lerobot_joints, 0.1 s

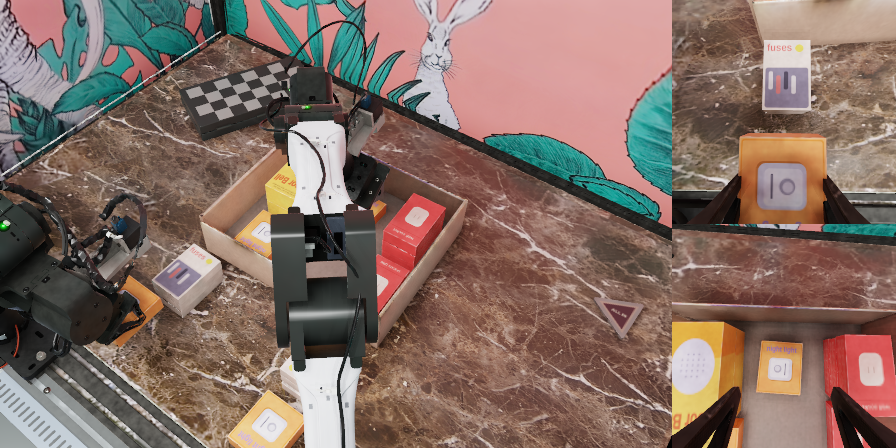R joints 41 131 118 -49 21 32, 462 11 109, 56 1 -83, 5 -100 2, 83. L joints -83 66 40 -60 -30 -82, 103 140 86, 50 0 -87, -1 -100 -1, 62. Camera -98 -377 813, 52 39 -76, 60 -80 0
{"right_j1.pos": 41.2, "right_j2.pos": 130.9, "right_j3.pos": 117.9, "right_j4.pos": -48.6, "right_j5.pos": 21.3, "right_j6.pos": 31.8, "right_grip.pos": 88, "left_j1.pos": -83.5, "left_j2.pos": 66.5, "left_j3.pos": 40.0, "left_j4.pos": -60.1, "left_j5.pos": -29.9, "left_j6.pos": -82.0, "left_grip.pos": 66}

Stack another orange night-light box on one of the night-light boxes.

{"right_j1.pos": 41.1, "right_j2.pos": 130.4, "right_j3.pos": 117.4, "right_j4.pos": -47.9, "right_j5.pos": 20.9, "right_j6.pos": 32.4, "right_grip.pos": 88, "left_j1.pos": -83.5, "left_j2.pos": 66.5, "left_j3.pos": 39.9, "left_j4.pos": -60.1, "left_j5.pos": -29.9, "left_j6.pos": -82.0, "left_grip.pos": 58}
